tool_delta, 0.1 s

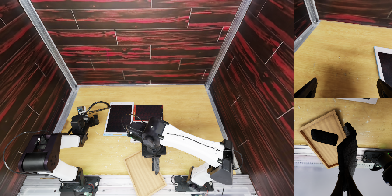R 24 681 210, 3 100 -3, 100 -3 6, 9. L -396 801 500, -12 42 90, 99 -6 16, 95. Camera 875, -1 78 63, 100 1 0

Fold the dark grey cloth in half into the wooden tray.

R472442494502503474491 L500500500
